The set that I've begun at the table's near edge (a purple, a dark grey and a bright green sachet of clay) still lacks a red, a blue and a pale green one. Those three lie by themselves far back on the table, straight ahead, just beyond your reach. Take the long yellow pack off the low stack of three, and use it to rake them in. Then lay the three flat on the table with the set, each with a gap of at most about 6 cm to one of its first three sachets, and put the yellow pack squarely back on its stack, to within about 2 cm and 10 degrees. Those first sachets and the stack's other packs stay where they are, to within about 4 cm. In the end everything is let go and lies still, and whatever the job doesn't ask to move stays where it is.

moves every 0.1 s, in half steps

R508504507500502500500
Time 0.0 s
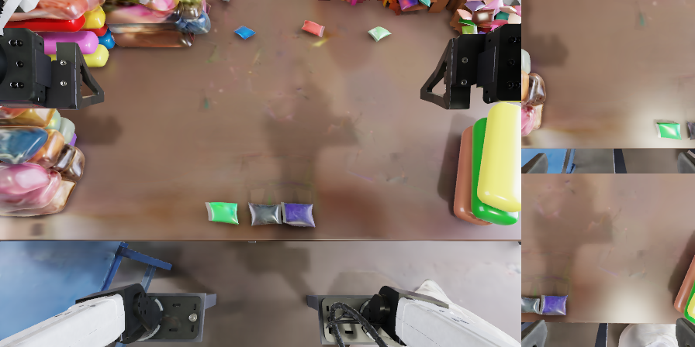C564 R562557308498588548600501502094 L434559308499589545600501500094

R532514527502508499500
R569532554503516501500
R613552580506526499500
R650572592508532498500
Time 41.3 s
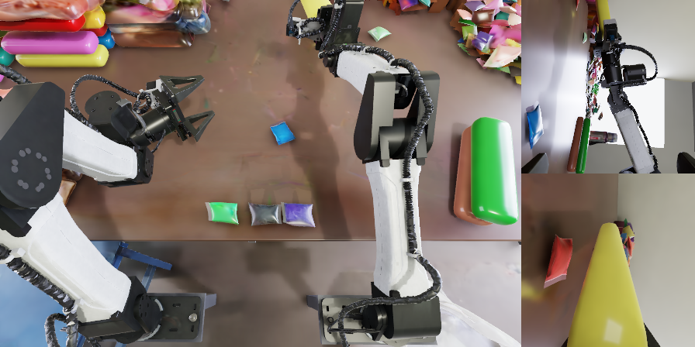C564 R541606427494523597498403523033 L470600346578502562495401509093

R498580505479500498490
R498608505475500498490
R501600478469500499490
R503582448466500498490
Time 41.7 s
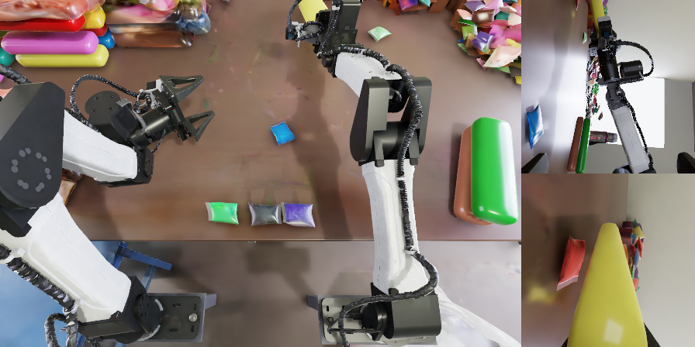C564 R541613427494529596498404529034 L470600346578502562495401509093

R505548423466500498490
R506502407466500498490
R507500396462500498490
R506510416468500497490
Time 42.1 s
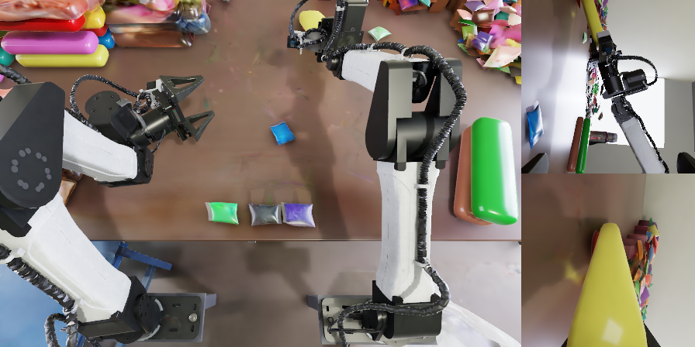C564 R542611416494539592498408539034 L470600346578502562495401509093

R507516413468500497490
R506520407470500496490
R507518391468500497490
R506522407471500498490
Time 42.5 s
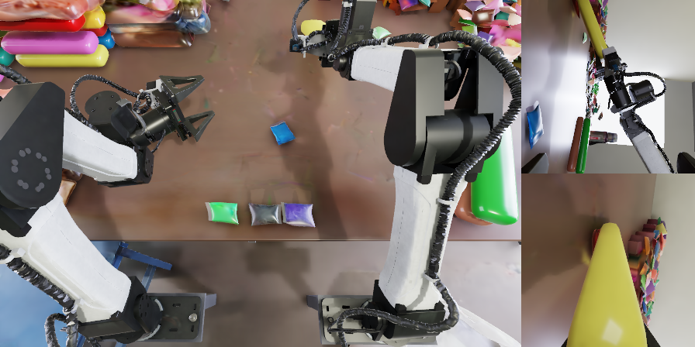C564 R543608405494545589497411545034 L470600346578502562495401509093

R508526406472500497490
R507530400472500497490
R509528384472500497490
R506532403472500497490
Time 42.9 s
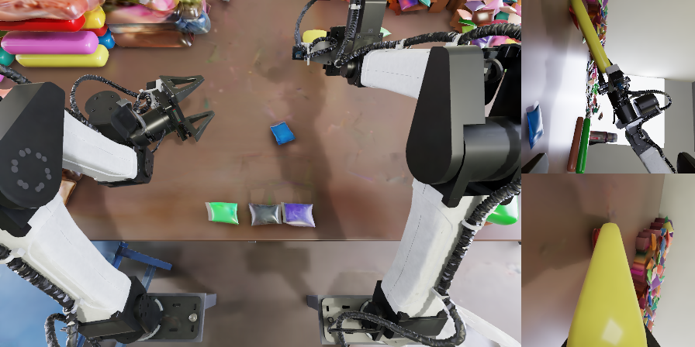C564 R543605393494550587497413550034 L470600346578502562495401509093

R506534403474500496490
R506538398474500496490
R510538381474500496490
R509540399475500498490
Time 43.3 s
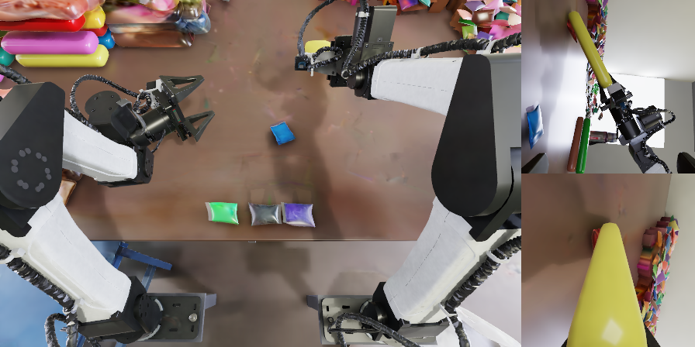C564 R544604381494553585497415553034 L470600346578502562495401509093

R507542400477500497490
R506544394477500497490
R508546378477500497490
R508546397477500497490
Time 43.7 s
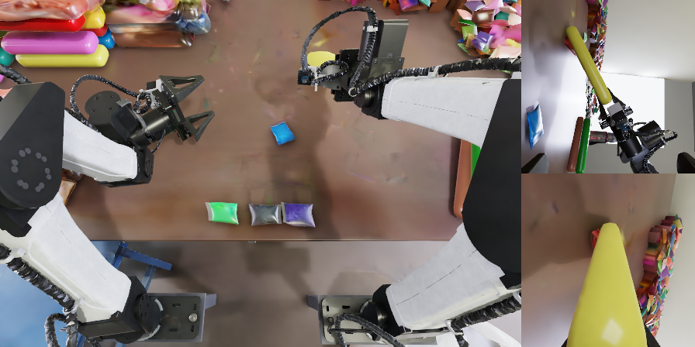C564 R545603369495554584497416554034 L470600346578502562495401509093

R509548399477500497490
R507550396477500497490
R508550378477500497490
R507552396477500497490
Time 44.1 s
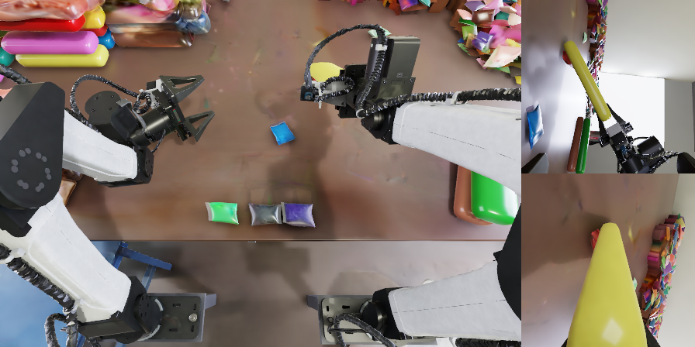C564 R545603357495555583497417555034 L470600346578502562495401509093

R508552397479500497490
R508554393479500497490
R510556377479500497490
R508556397479500497490
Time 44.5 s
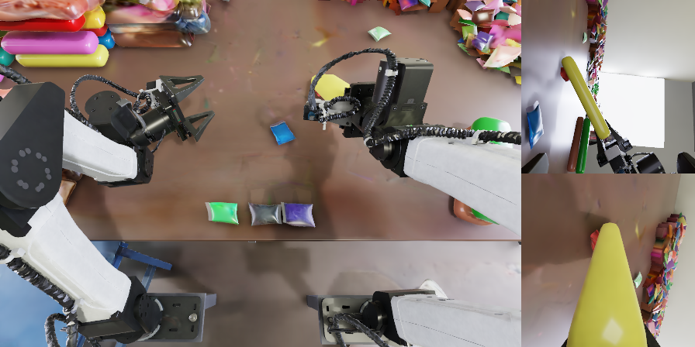C564 R546603345495555583497417555034 L470600346578502562495401509093

R508558397477500497490
R509558395479500497490
R510560377477500497490
R507560396477500497490
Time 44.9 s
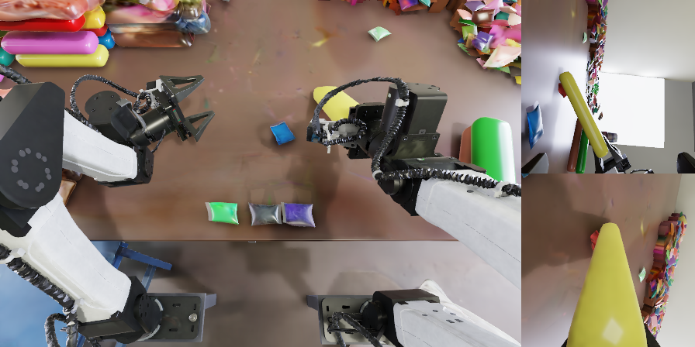C564 R547603333495555583497416555034 L470600346578502562495401509093

R508560397477500497490
R508562393477500497490
R508564378477500497490
R507562396477500497490
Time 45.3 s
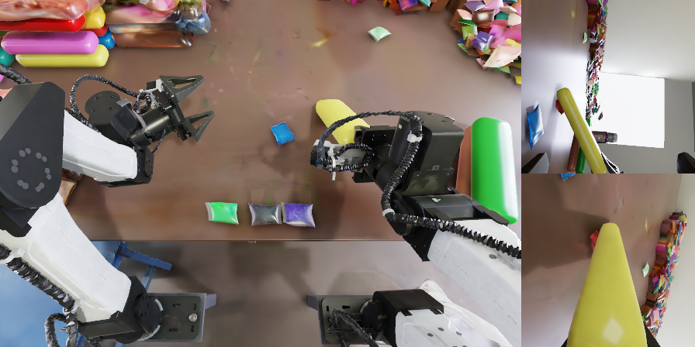C564 R548603321495555584497416554034 L470600346578502562495401509093

R505518443483500497490
R503472483490500498490
R502432510497500497490
R503398530506500499490
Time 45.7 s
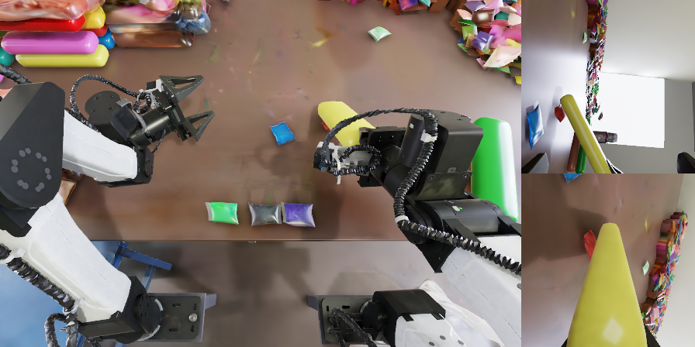C564 R548596320495555583497416555034 L470600346578502562495401509093

R513410547510502498490
R524446557505504498490
R532486560499506498490
R535508567498504496490
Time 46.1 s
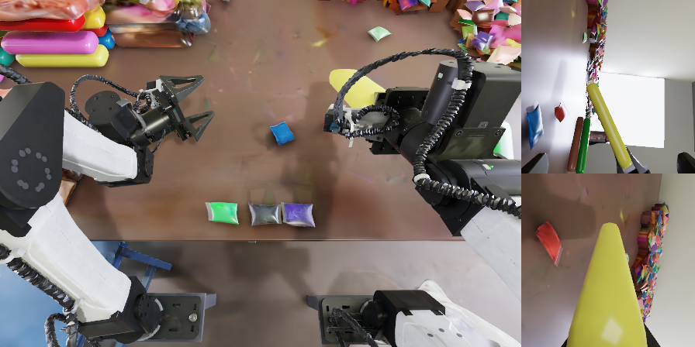C564 R552586329499552586500414552034 L470600346578502562495401509093

R535500576505502498490
R535488587512502497490
R521480565514498498490
R520478568514498498490
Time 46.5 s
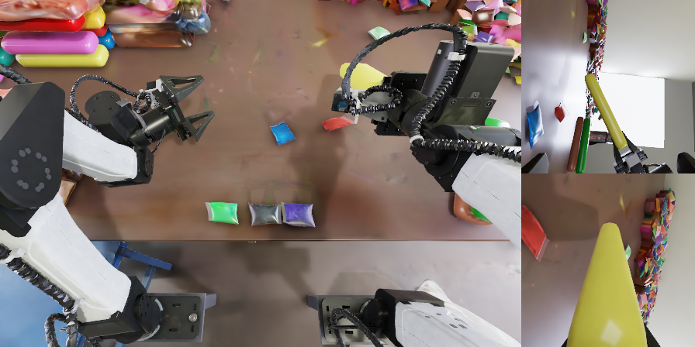C564 R558588339503552586502414552034 L470600346578502562495401509093

R524480572514498498490
R534486588514500498490
R525490565512498497490
R525490564512498497490
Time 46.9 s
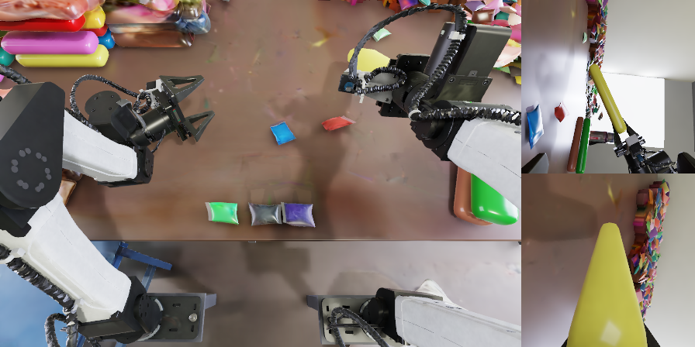C564 R563588350506549587504413549034 L470600346578502562495401509093

R525486570512498497490
R534486588514500496490
R525490565512500497490
R526494563509500496490
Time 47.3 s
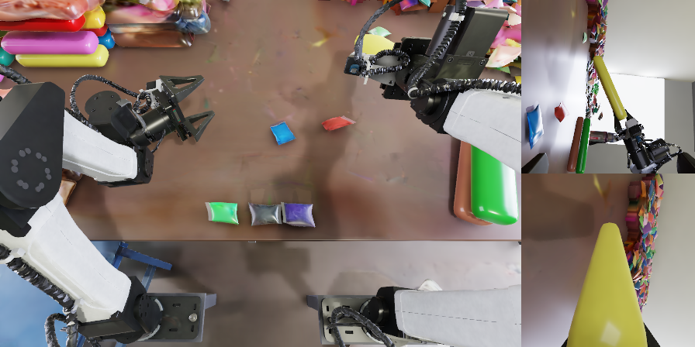C564 R567587360508546588505411546034 L470600346578502562495401509093

R529496568509500496490
R539494586512502497490
R533498562509502496490
R532502560507502497490
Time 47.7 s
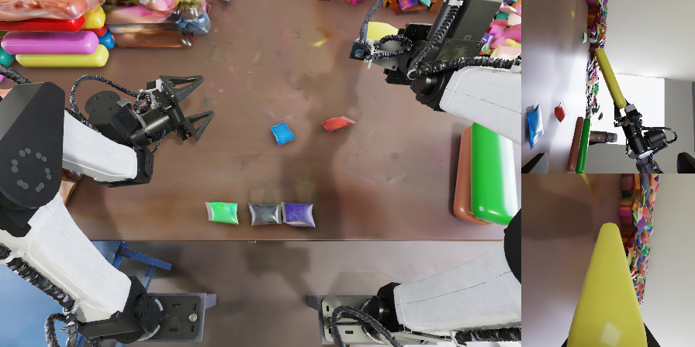C564 R572587371511543589505410543034 L470600346578502562495401509093

R533500566507504497490
R541500585509504496490
R534504559507504497490
R537512558507506497490
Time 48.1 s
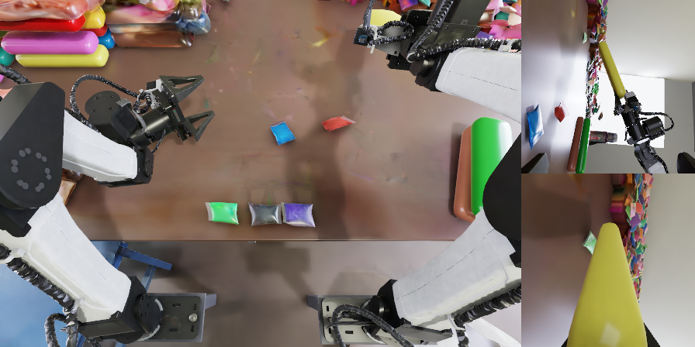C564 R576587381513541591506409540034 L470600346578502562495401509093

R538514564507506497490
R544514583510508498490
R536514560508506498490
R535520557508506498490
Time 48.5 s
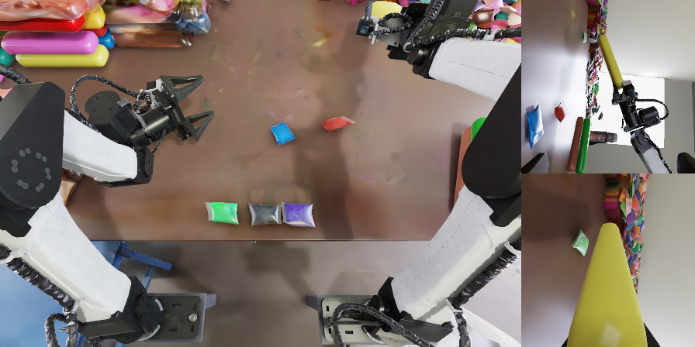C564 R580589392514538591506407538034 L470600346578502562495401509093

R535522563508506498490
R537524582512506497490
R532524560508506498490
R530534557508506498490
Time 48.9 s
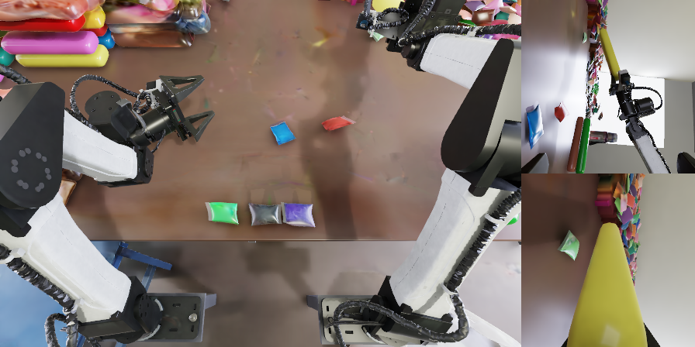C564 R583592402516534593505406534034 L470600346578502562495401509093

R532538560510506498490
R532538571513504499490
R529538555510504498490
R526538543506504499490
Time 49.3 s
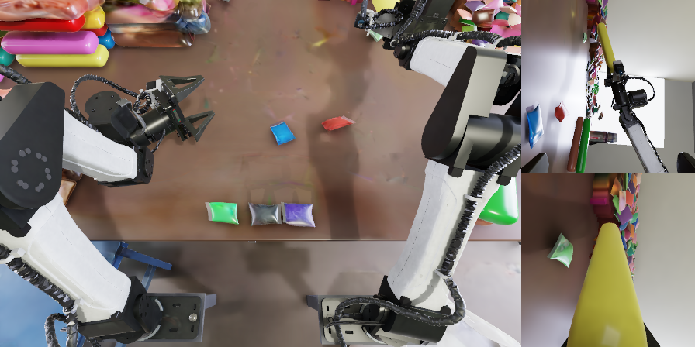C564 R586597412517531594505405530034 L470600346578502562495401509093

R522530538508504498490
R522524538510504498490
R519526533508504498490
R519530527506502499490
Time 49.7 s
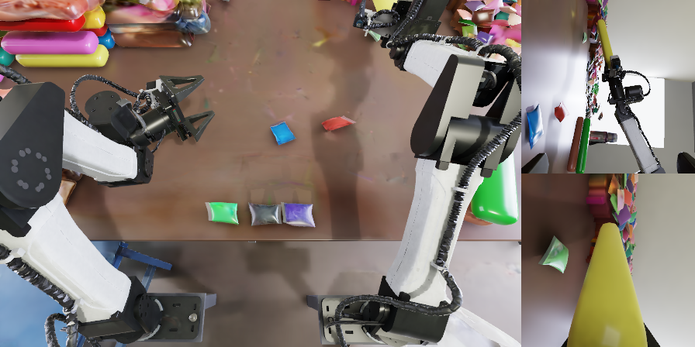C564 R587599417517528595504404527034 L470600346578502562495401509093

R517528523
R515526519
R517522519
R516526517503504501490
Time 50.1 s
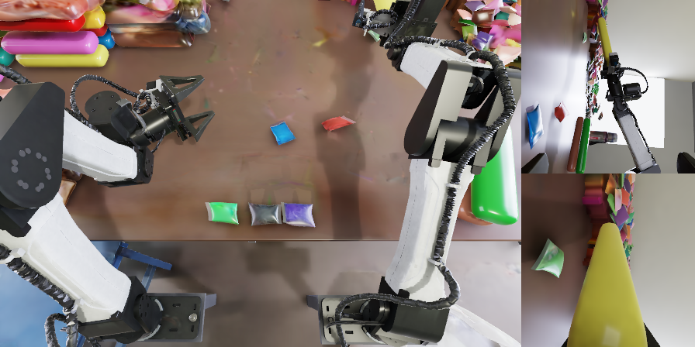C564 R588600421517525595504403524034 L470600346578502562495401509093

R516532517
R516536510
R513538505
R513538499
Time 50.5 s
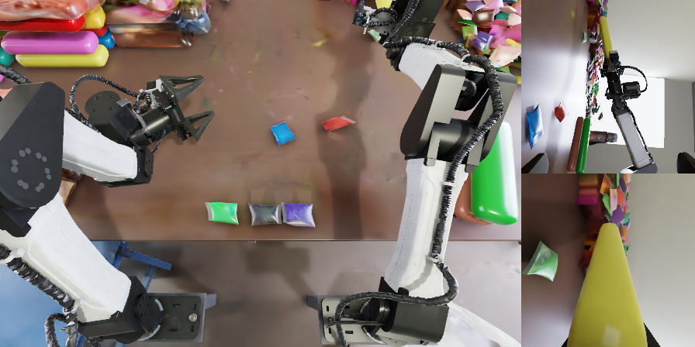C564 R588600422518523596504403522034 L470600346578502562495401509093

R513534499
R513534499
R513534499
R511532499
R511524499
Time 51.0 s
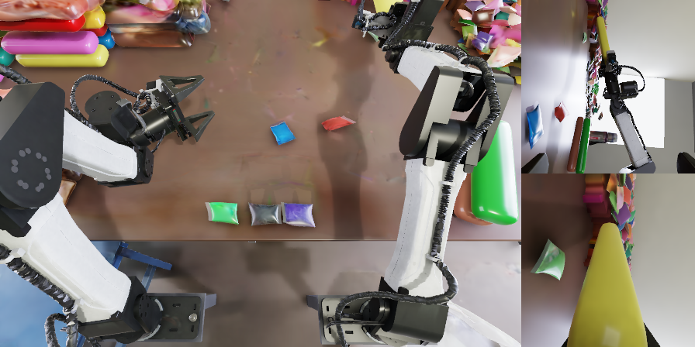C564 R589604422518525595505403524034 L470600346578502562495401509093

R506510499
R503496501
R498488501
R496488502
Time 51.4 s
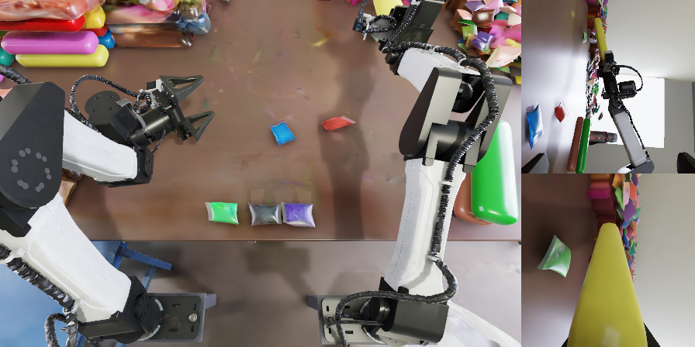C564 R590605422519526595505403525034 L470600346578502562495401509093

R496492502
R496492502
R496492502
R496494500
R497494499
R497496499
R497496499
R497496499
R498496501
R498496501
R498496501
R498496501
R498496501
R498524501496498500490
R500552500487498501490
R500580500481500502490
R499606503474500505490
R495596478469500505490
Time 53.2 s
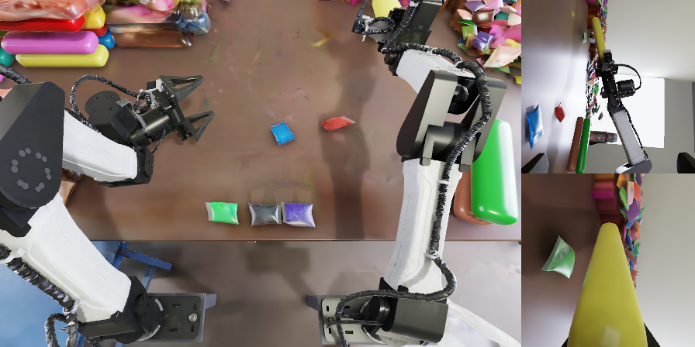C564 R590609423519528594506404528033 L470600346578502562495401509093

R491576451468500506490
R487546423466500507490
R484504406468500506490
R482502394461500507490
